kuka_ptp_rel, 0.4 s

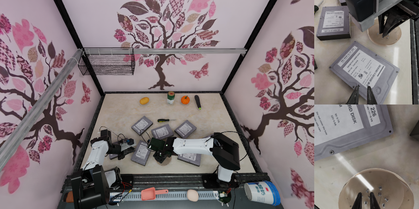R joints 69 105 68 -38 5 20, 145 49 39, 16 20 -97, 76 -65 -1, 12. L joints 15 64 30 -59 52 93, 163 212 91, 17 -76 -63, -97 -23 1, 13. Camera -128 65 880, 64 -1 -77, -1 -100 0

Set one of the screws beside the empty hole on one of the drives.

R: PTP_REL {A1 0.06, A2 2.06, A3 -0.59, A4 0.69, A5 -0.02, A6 0.08}
R: GRIP(11.6)
L: GRIP(11.9)
